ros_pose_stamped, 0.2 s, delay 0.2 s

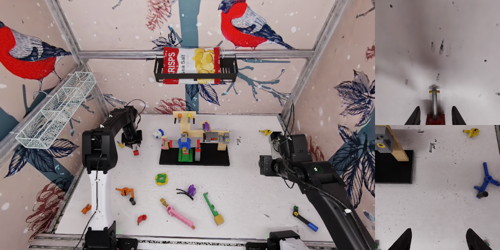R 250 -287 215, 61 1 -79, 0 -100 -1, 61. L 465 312 29, 4 1 -100, 24 -97 0, 34. Camera -120 -6 802, 70 4 -72, 3 -100 -2
right_pose: {position: {x: 0.2504, y: -0.2867, z: 0.2150}, orientation: {x: -0.947, y: 0.001, z: -0.322, w: 0.004}}
right_gripper: {position: 0.0606}
left_pose: {position: {x: 0.4650, y: 0.3117, z: 0.0293}, orientation: {x: -0.992, y: -0.122, z: -0.019, w: 0.000}}
left_gripper: {position: 0.0340}

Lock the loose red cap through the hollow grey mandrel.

right_pose: {position: {x: 0.2504, y: -0.2867, z: 0.2149}, orientation: {x: -0.947, y: 0.001, z: -0.322, w: 0.003}}
right_gripper: {position: 0.0598}
left_pose: {position: {x: 0.4665, y: 0.3116, z: 0.0177}, orientation: {x: -0.991, y: -0.132, z: -0.022, w: 0.000}}
left_gripper: {position: 0.0330}
